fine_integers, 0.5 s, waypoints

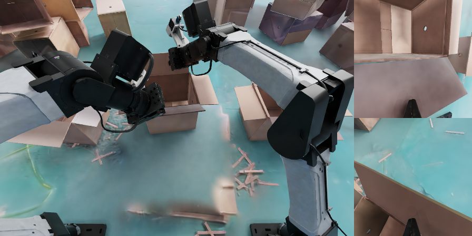R 523 19 210, 53 56 -64, 57 -79 -23, 0. L 299 41 212, 37 -44 -82, 12 -85 51, 0. Camera 37 -7 554, 57 1 -82, 0 -100 -2
52325,1901,21038,-24120,-6431,-9940,0,29880,4097,21246,25768,2954,4494,0

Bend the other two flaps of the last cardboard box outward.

54490,599,17761,-24325,-6514,-9939,55,26712,4415,19024,25717,3217,4667,0
